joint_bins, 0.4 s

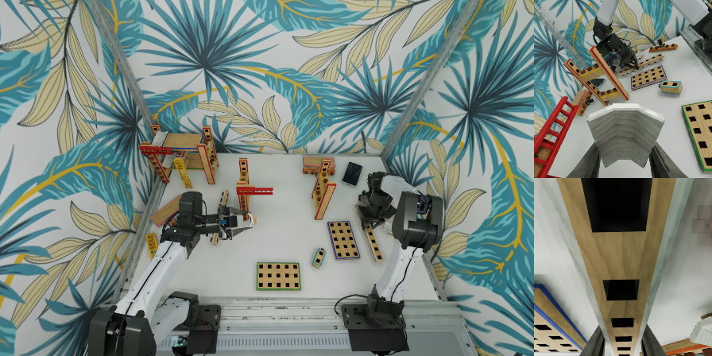R joints -10 118 85 -70 3 -13, 320 -373 28, -26 -1 -97, 6 -100 0, 31. L joints -9 60 39 -11 63 59, 239 115 235, 24 -94 -25, -88 -10 -46, 43. Camera -114 65 896, 62 -2 -78, -1 -100 2

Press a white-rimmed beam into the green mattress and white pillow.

129 118 144 94 126 130 0 162 129 129 129 146 128 0
